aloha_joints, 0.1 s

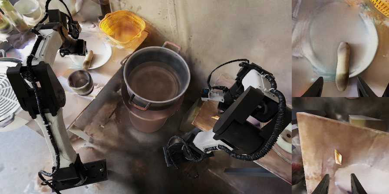R joints -48 86 56 -64 5 -104, 142 -408 76, -11 -1 -99, 83 -55 -9, 34. L joints -2 133 119 -51 9 11, 552 183 94, 41 -17 -90, -27 -96 5, 55. Camera -28 4 727, 40 -13 -91, -20 -98 5
[-0.039, 2.326, 2.070, -0.884, 0.150, 0.193, 0.58, -0.836, 1.503, 0.980, -1.119, 0.086, -1.820, 0.37]

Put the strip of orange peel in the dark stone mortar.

[-0.054, 2.458, 2.251, -0.908, 0.195, 0.226, 0.57, -0.844, 1.512, 0.971, -1.122, 0.114, -1.878, 0.36]
